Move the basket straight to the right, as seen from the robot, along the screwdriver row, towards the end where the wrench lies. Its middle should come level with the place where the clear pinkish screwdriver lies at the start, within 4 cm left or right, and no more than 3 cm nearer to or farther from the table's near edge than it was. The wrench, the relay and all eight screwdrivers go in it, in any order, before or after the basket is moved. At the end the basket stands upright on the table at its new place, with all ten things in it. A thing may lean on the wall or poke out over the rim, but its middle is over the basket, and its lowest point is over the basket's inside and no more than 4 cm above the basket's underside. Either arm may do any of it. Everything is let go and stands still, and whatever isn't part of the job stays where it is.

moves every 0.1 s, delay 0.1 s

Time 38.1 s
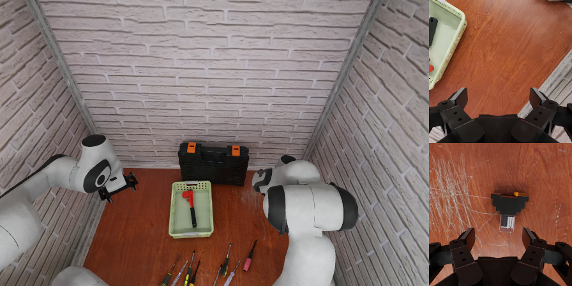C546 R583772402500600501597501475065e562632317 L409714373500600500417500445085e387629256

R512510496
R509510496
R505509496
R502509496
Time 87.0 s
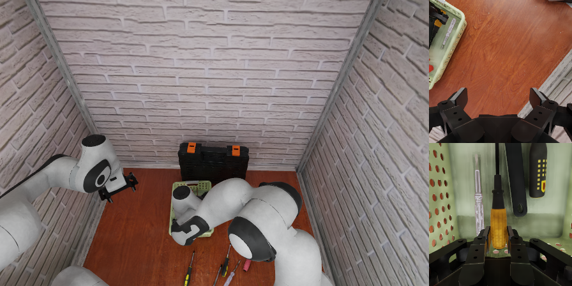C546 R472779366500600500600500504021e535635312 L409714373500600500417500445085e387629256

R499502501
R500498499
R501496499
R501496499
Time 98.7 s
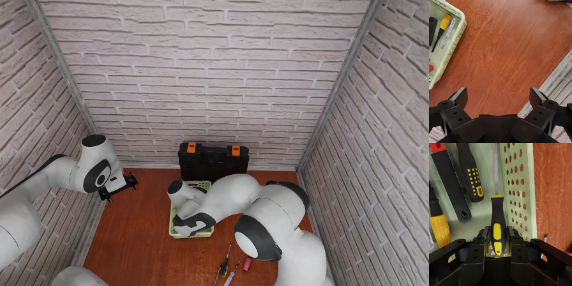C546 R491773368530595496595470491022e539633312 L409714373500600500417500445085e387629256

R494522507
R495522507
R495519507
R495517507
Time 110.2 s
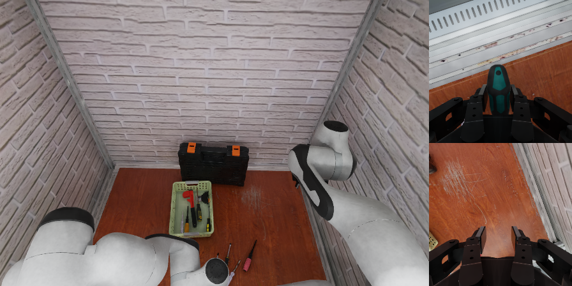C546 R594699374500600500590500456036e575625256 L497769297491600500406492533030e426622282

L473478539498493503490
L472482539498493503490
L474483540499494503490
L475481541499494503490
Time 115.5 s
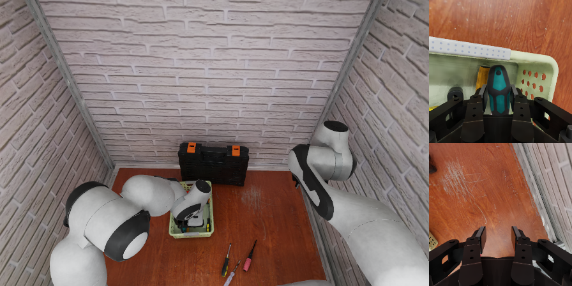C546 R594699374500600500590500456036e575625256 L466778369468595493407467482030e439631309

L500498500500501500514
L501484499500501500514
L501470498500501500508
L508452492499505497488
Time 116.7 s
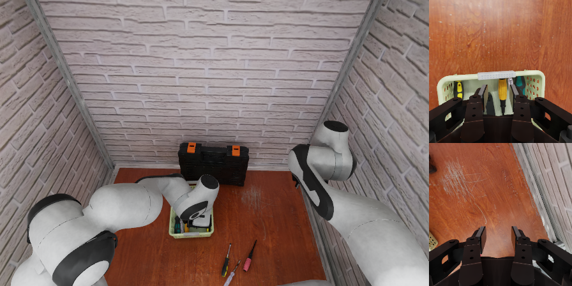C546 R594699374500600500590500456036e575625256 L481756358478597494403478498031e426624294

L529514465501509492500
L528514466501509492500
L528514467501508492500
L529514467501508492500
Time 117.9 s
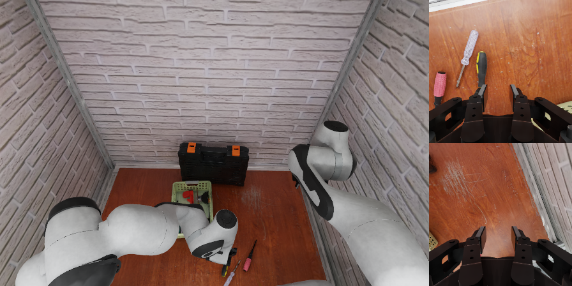C546 R594699374500600500590500456036e575625256 L510763329496600499403496523031e433624290

L515524485501504497500
L511523490501502498500
L508522493
L508520494
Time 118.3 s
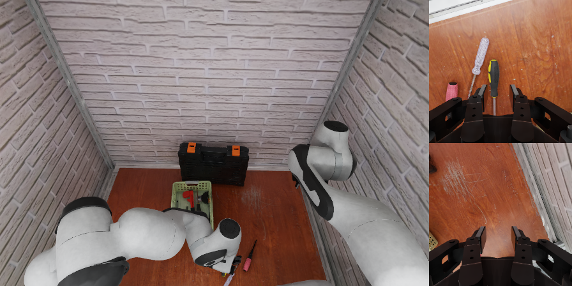C546 R594699374500600500590500456036e575625256 L515767324499600500404499528031e437626291

L507517495
L507517496
L507517497
L507518498
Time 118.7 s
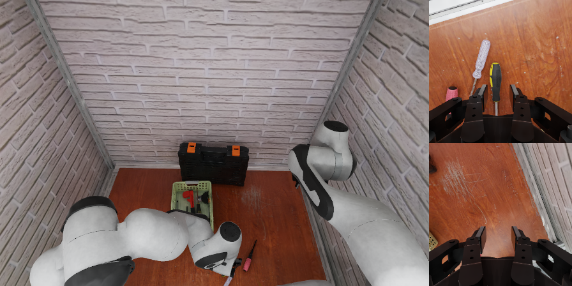C546 R594699374500600500590500456036e575625256 L515770323499600499404499529031e439627292

L507517498
L506515499
L506512499
L506510499
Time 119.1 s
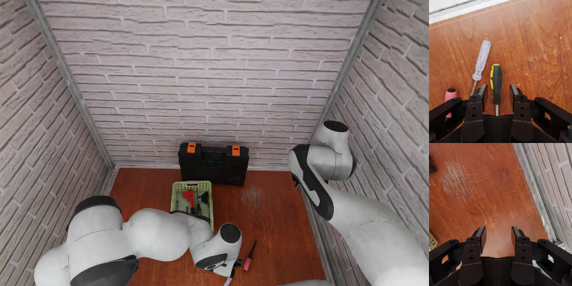C546 R594699374500600500590500456036e575625256 L516773323499600499404499528031e441627293

L506508499
L506508499
L504508499
L502506500
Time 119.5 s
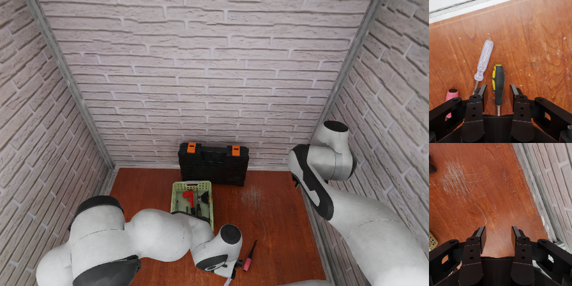C546 R594699374500600500590500456036e575625256 L517773322500600499404500528031e442628293

L500504502
L499501504
L499498504
L499497503
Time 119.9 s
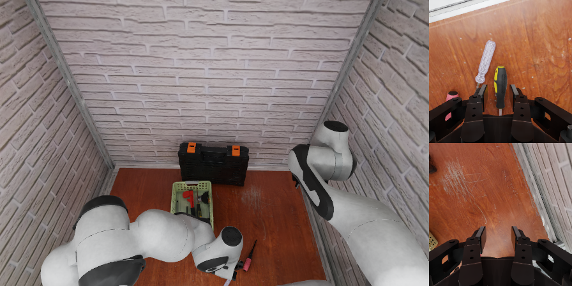C546 R594699374500600500590500456036e575625256 L517775322499600500404500527031e444629294

L499498501
L499498500
L499498499
L499498499
L499498499
L498498499
L498498500
L498498500
L498498500
L498498499
L498498499
L497508500
L496516500
L496518500
L497523500
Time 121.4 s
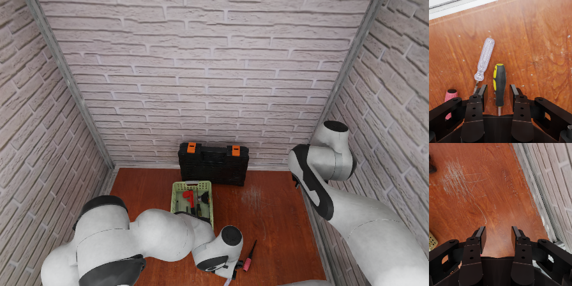C546 R594699374500600500590500456036e575625256 L517776323499600500404499528031e444629294

L498526500
L499526500
L500524500
L501521500
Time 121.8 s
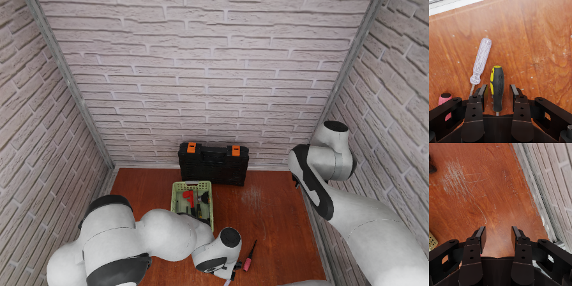C546 R594699374500600500590500456036e575625256 L516780323499600500404499528031e447630295

L501519500
L502518501
L502518501
L503518501
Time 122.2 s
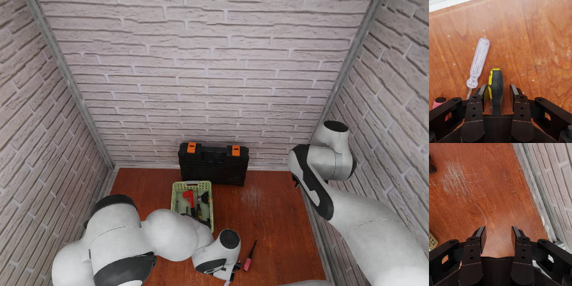C546 R594699374500600500590500456036e575625256 L516783323499600500404499528031e449632296

L503516501
L503514500
L504512501
L504510501
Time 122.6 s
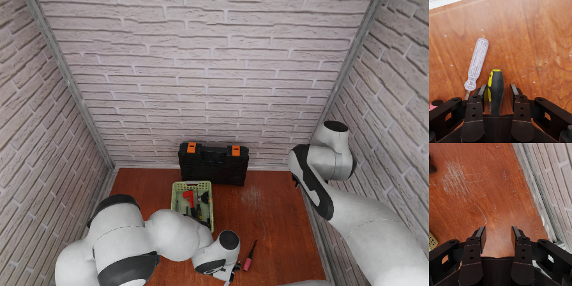C546 R594699374500600500590500456036e575625256 L515784323499600500404499528031e450633297

L504510501
L504510501
L503509501
L503507501
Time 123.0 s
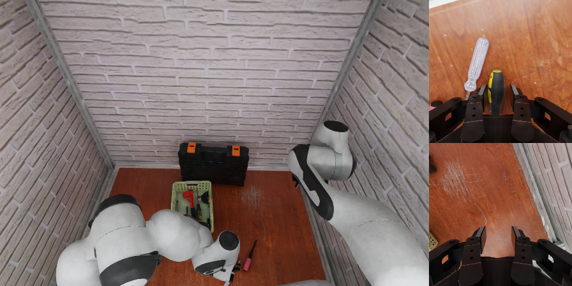C546 R594699374500600500590500456036e575625256 L516786323499600500404499528031e451633297

L503504501
L503501501
L502499501
L501498500
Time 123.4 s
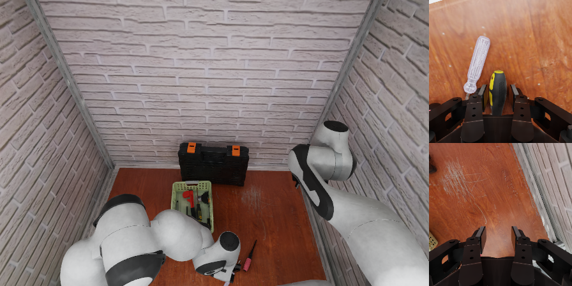C546 R594699374500600500590500456036e575625256 L516788323499600500404499528031e453634298

L499498500
L498498500
L498498500
L498498499
L498498499
L498498499
L498498499
L498498499500501500469
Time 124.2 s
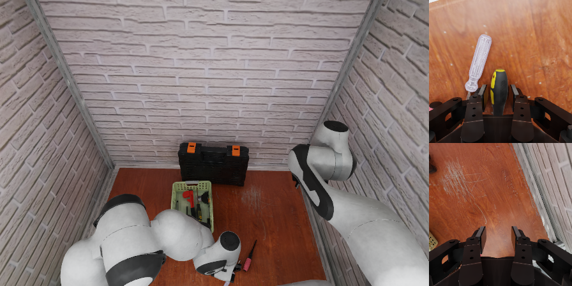C546 R594699374500600500590500456036e575625256 L517787323500600500404500527031e453634298

L498498499500501500469
L498498499500500500470
L498498499500500500478
L498483499500500500478
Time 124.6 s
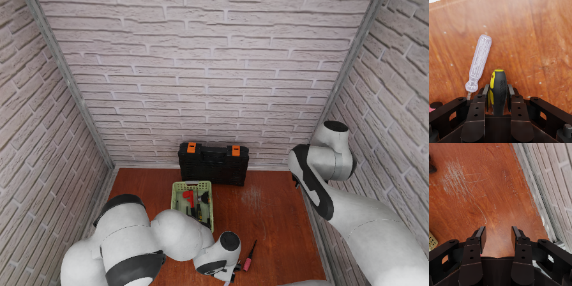C546 R594699374500600500590500456036e575625256 L517787323500600500404500528022e453634298

L498468499500500500478
L495446503500502500490
L492429506500504499490
L484428515499505499490
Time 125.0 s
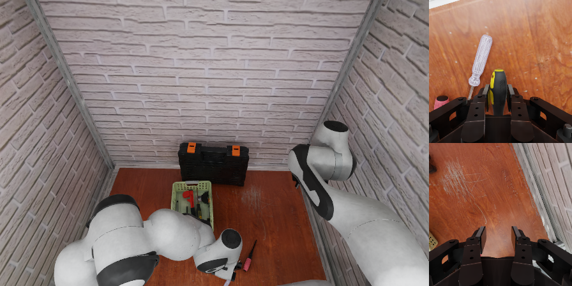C546 R594699374500600499590500456036e575624256 L517780324499600501404498528022e448631296

L475434523499505498490
L468453529498504498490
L465470532498504498490
L465484532497503499490
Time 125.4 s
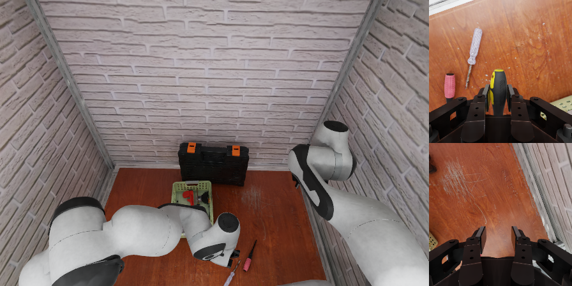C546 R594699374500600499590500456036e575624256 L512762331499600502406498533022e433624291

L467491531497503499490
L469493531497504499490
L471492531498504498490
L471491532498504498490
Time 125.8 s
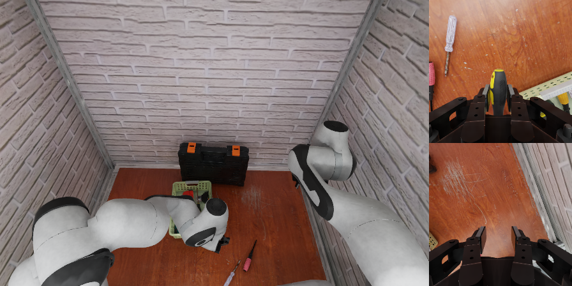C546 R594699374500600499590500456036e575624256 L503759343498600502407498536022e427623290

L470489532498504498490
L470488532498504498490
L470488533498504498490
L471488533498504498490
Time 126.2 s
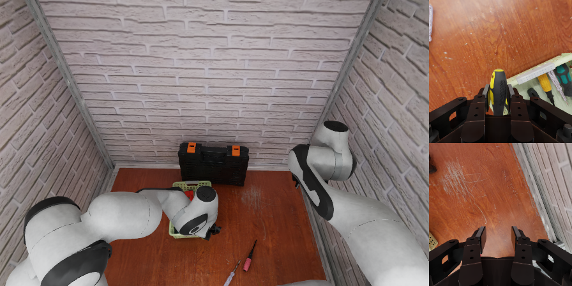C546 R594699374500600499590500456036e575624256 L494757354499600502408498539022e424623292

L472487534498504498490
L475492533498504499490
L478496532499504499490
L486511524499504499490
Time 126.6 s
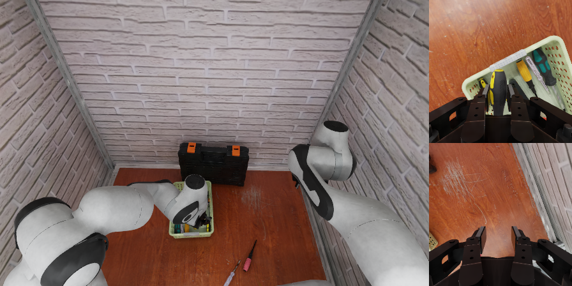C546 R594699374500600499590500456036e575624256 L485755364499600501409499541022e422623293

L492526518499504499490
L499540512499504499490
L503548508499504499490
L504545505498503499490
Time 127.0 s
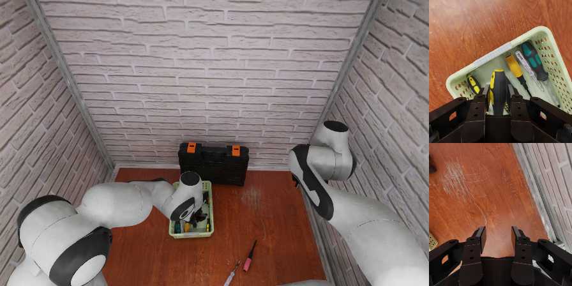C546 R594699374500600499590500456036e575624256 L481758368499600501410498544022e424623295

L504540504498502499490
L505533504
L506527504
L507523504499502497490
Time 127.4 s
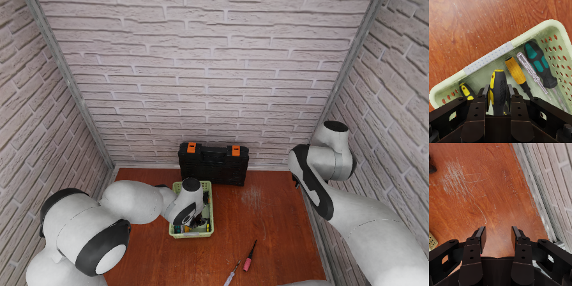C546 R594699374500600499590500456036e575624256 L480769368498600500411498546022e431626301

L507519505499502497490
L506517505
L505516505
L505516506
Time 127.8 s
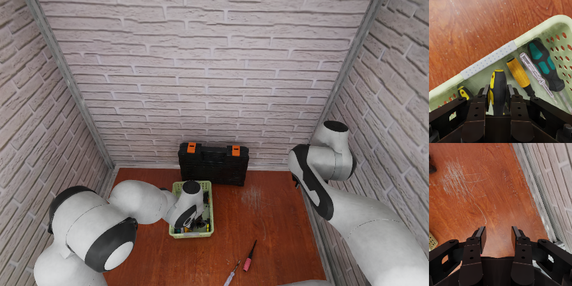C546 R594699374500600499590500456036e575624256 L481773368498600500412499547022e434627303

L505517506
L505517506
L505514506
L505511506
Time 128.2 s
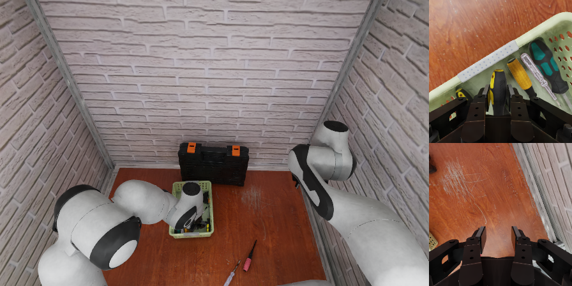C546 R594699374500600499590500456036e575624256 L481776368499600500412499547022e435628305

L505509506
L505507507
L505507507
L504507506
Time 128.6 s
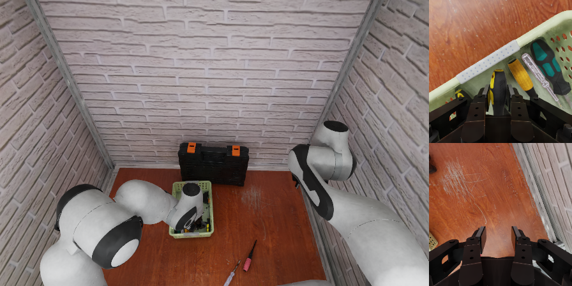C546 R594699374500600499590500456036e575624256 L481777368499600500412499547022e436629305

L503506505
L503504503
L502501501
hold
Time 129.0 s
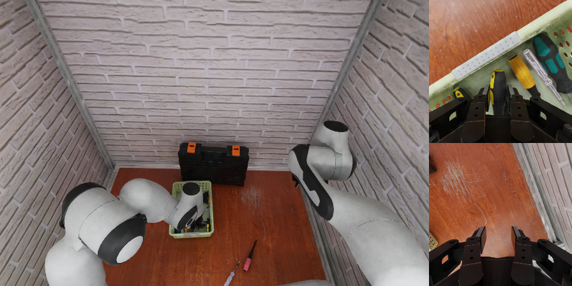C546 R594699374500600499590500456036e575624256 L482779369500600499412500547022e438630307

L500497499
L499497499
L499497499
L499497499
L499497499
L499497499
L499497499
L499497499
L499497499500500500514
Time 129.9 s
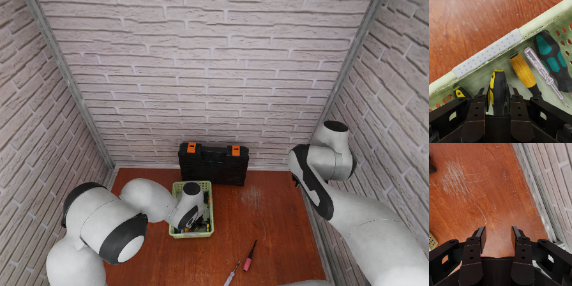C546 R594699374500600500590500456036e575624256 L482779369500600499412500548022e438630308

L499497499500500500513
L500483498500500500513
L500469496500500501506
L504451489500500501508
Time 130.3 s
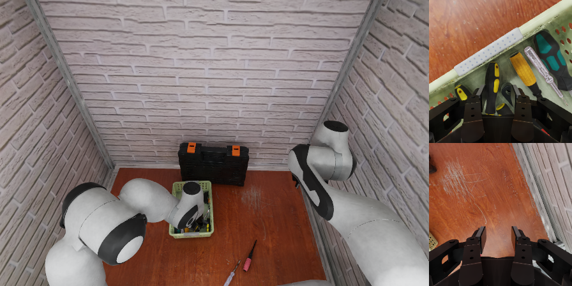C546 R594699374500600500590500456036e575624256 L482777370501600500412501548035e436629306

L508437483501501501508
L513439475501501501508
L515447468
L516464462501502502500
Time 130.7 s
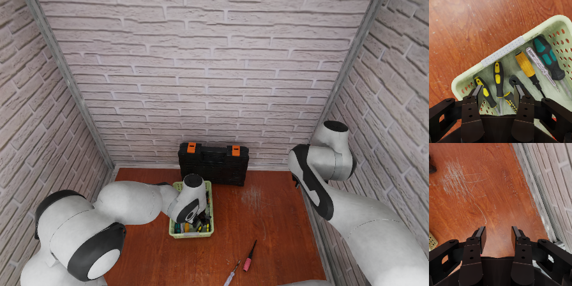C546 R594699374500600500590500456036e575624256 L487760366502600499413502549043e428625298

L516478459501502503500
L517490458502502503500
L518496458502501503500
L518500458502501503500
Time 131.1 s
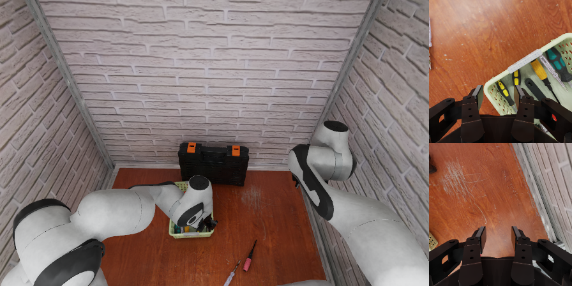C546 R594699374500600500590500456036e575624256 L494751356503600498414503551043e421622290

L518501459502501503500
L518501459502501503500
L518501460502501503500
L519501460502501503500
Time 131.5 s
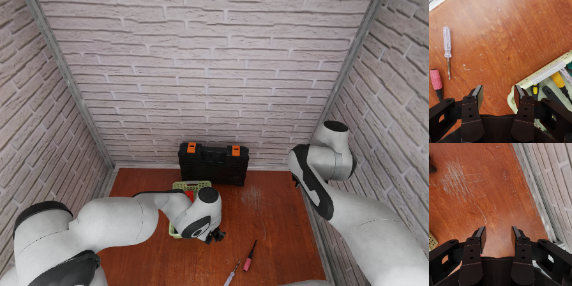C546 R594699374500600500590500456036e575624256 L501751344502600498415503552043e421622287

L519501460502501502500
L519502460
L520504460
L520509461501500502500
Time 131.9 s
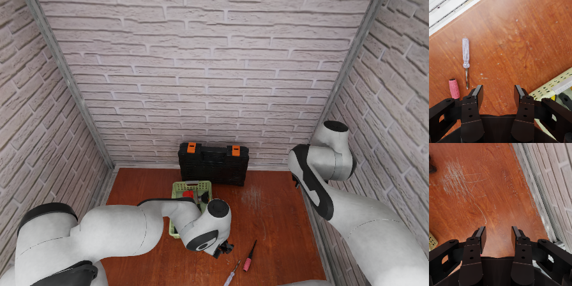C546 R594699374500600500590500456036e575624256 L508751332501600499416502554043e422622285

L521514463
L520523466501500502500
L521533470501500501500
L520543475
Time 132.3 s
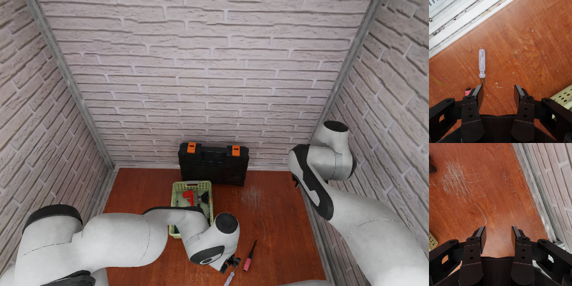C546 R594699374500600500590500456036e575624256 L514752321501600499417501555043e424622284

L518551478501501501500
L514556482
L512558486
L510557490501501502500
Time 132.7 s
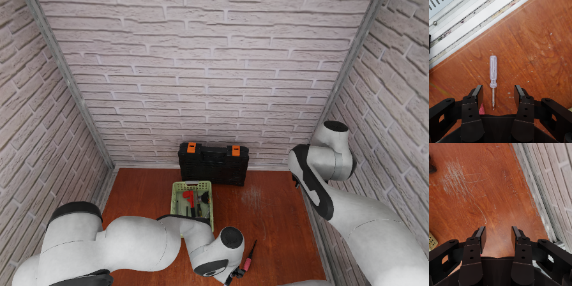C546 R594699374500600500590500456036e575624256 L518763314502600499417502556043e433624287

L508552492
L508543495
L509536496
L509531497
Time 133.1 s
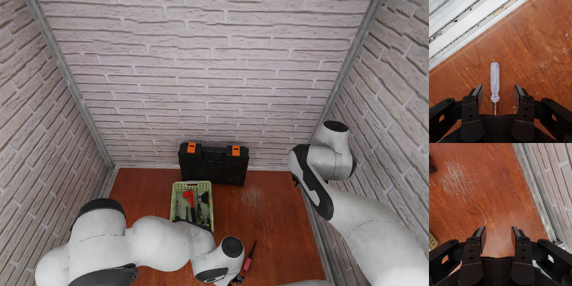C546 R594699374500600500590500456036e575624256 L518775312501600499418502557043e443628291

L509528498
L508525498
L507523499
L507522500
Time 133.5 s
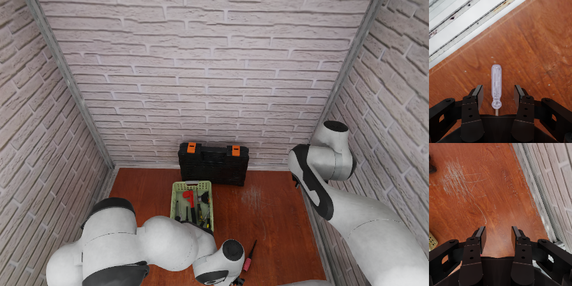C546 R594699374500600500590500456036e575624256 L519780311501600498418502557043e447630293

L507522500
L506522500
L506522500
L506519499
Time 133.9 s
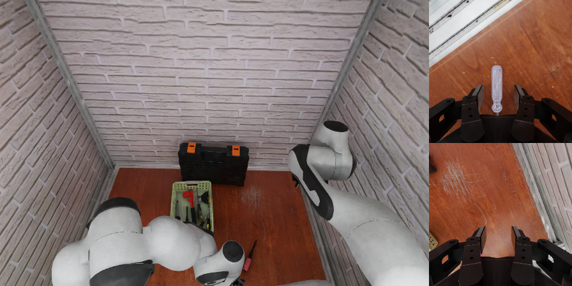C546 R594699374500600500590500456036e575624256 L519783311501600498418502557043e450632294

L506516500
L506513500
L506512500
L505512500
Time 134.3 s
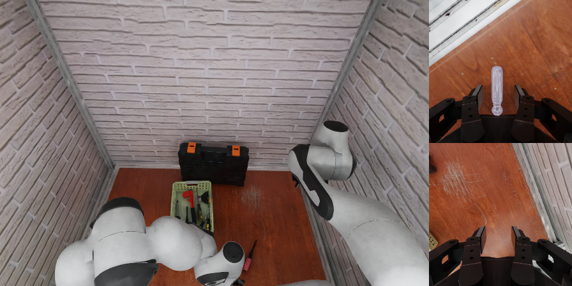C546 R594699374500600500590500456036e575624256 L520784311501600498418501557043e451633295

L505512500
L504511499
L504509499
L502505500
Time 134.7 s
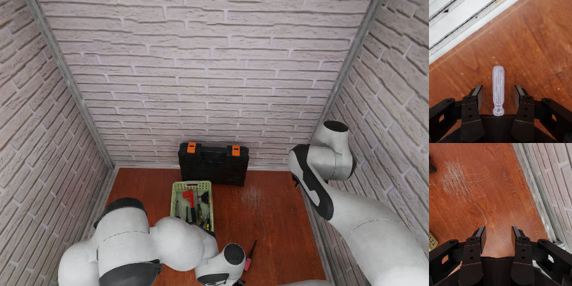C546 R594699374500600500590500456036e575624256 L520787311500600500418500557043e453634295

hold
L500498501
L499496501
L499496500
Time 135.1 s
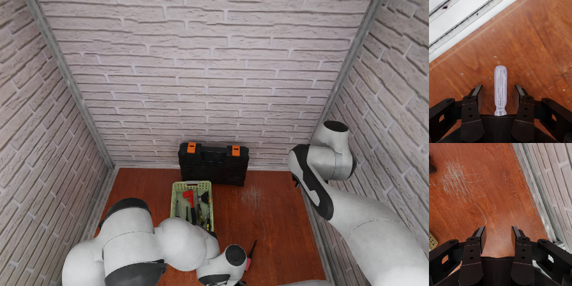C546 R594699374500600500590500456036e575624256 L521788311500600500418500557043e455635295

L498496500
L498496499
L498496499
L498497499
L498497499
L498497499
L498497499500501500460
L498497499500501500460
L497498499500501501460
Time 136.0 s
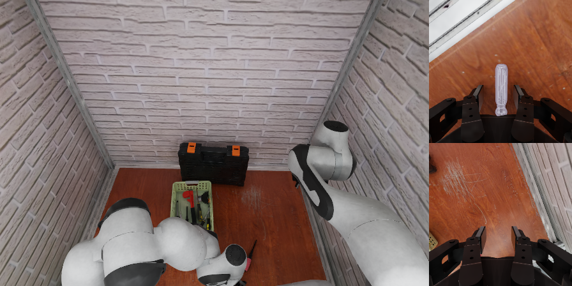C546 R594699374500600500590500456036e575624256 L522788311500600500418500557034e455635295

L496499499500500501474
L495484500500500501484
L495469501500500501484
L492448510500496500484
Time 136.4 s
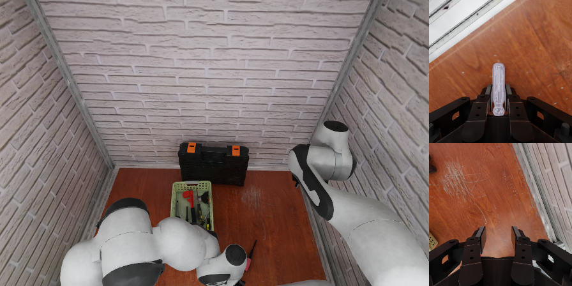C546 R594699374500600500590500456036e575624256 L521786311500600500418500557016e453634295

L489432518500492499490
L484434527499489499490
L479443533499488499490
L476460535498489499490
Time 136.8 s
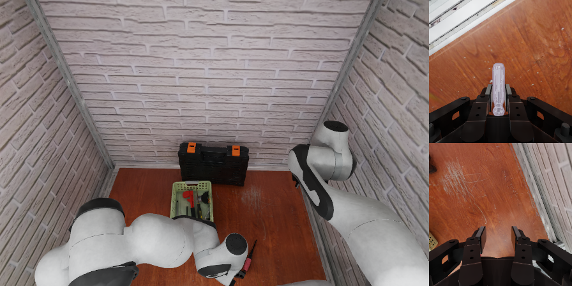C546 R594699374500600500590500456036e575624256 L519769317499600502414498552016e441627291

L476474536497491499490
L477486537497492499490
L478492539497492499490
L479495539497492499490
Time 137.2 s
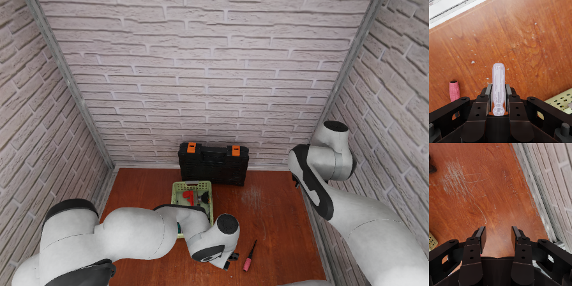C546 R594699374500600500590500456036e575624256 L512760329499600503409498542016e430624289

L480496540497493499490
L480496540497493498490
L481494541497493498490
L482493542497493498490
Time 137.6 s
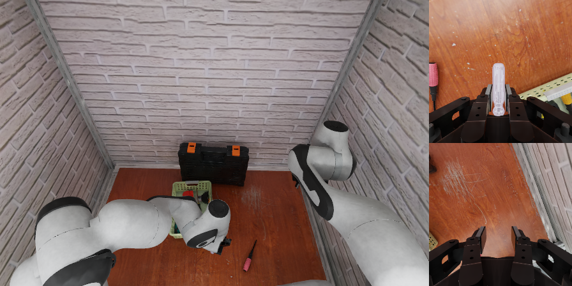C546 R594699374500600500590500456036e575624256 L504759342498600502406498535016e428623291

L484492543497492498490
L485492544498492498490
L486492544498493498490
L487493545498493499490
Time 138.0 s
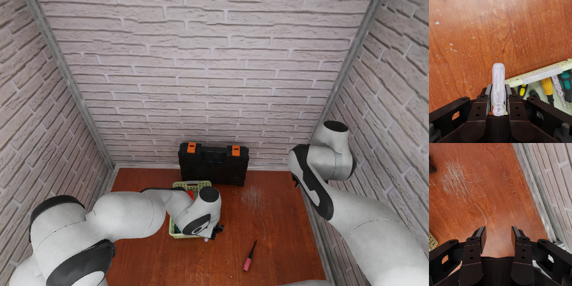C546 R594699374500600500590500456036e575624256 L497757354499600502404498526016e426623293

L486495546497493499490
L487496547497493499490
L487498549497493499490
L488502550497493499490
